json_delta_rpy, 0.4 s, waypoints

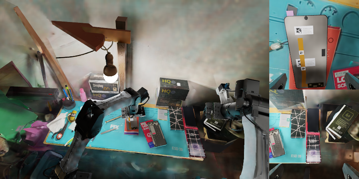R 279 -355 310, 49 -1 -87, 1 -100 2, 95. L 373 26 56, 13 -1 -99, 21 -98 4, 94. Camera -110 -3 846, 67 4 -74, 10 -99 3

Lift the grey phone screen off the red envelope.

{"right": {"position": {"x": 0.0, "y": 0.1, "z": 0.1}}, "left": {"position": {"x": -8.5, "y": 3.4, "z": -4.0}, "rotation": {"roll": 2.2, "pitch": 2.8, "yaw": 2.0}, "grip": 1.00}}
